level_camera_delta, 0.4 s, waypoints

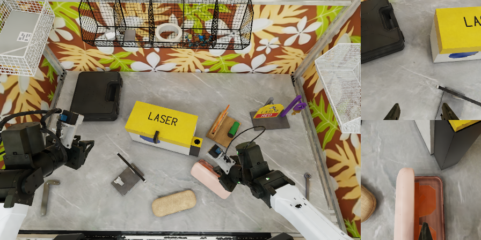R 135 749 183, -51 80 30, 62 11 77, 0. L -277 595 231, 25 72 65, 94 -1 -35, 45. Camera 834, 1 89 46, 100 -1 0

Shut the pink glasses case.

R510532502503499491500 L500500500500500500499
